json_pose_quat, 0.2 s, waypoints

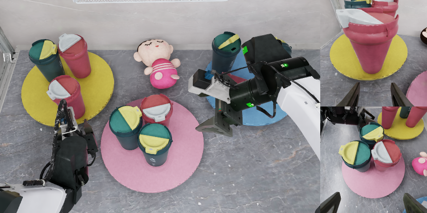R 359 -83 233, 6 74 -67, 100 -9 -1, 93. L 387 252 99, 91 23 -35, 25 -97 1, 51. Camera -4 -6 866, 51 3 -86, 1 -100 -2
{"right": {"position": [0.359, -0.083, 0.233], "rotation": [0.277, -0.675, -0.616, -0.295], "gripper": 0.093}, "left": {"position": [0.387, 0.252, 0.099], "rotation": [0.067, -0.814, -0.104, -0.568], "gripper": 0.051}}

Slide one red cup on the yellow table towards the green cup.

{"right": {"position": [0.358, -0.083, 0.233], "rotation": [0.278, -0.675, -0.616, -0.295]}, "left": {"position": [0.386, 0.258, 0.099], "rotation": [0.074, -0.814, -0.109, -0.565], "gripper": 0.049}}
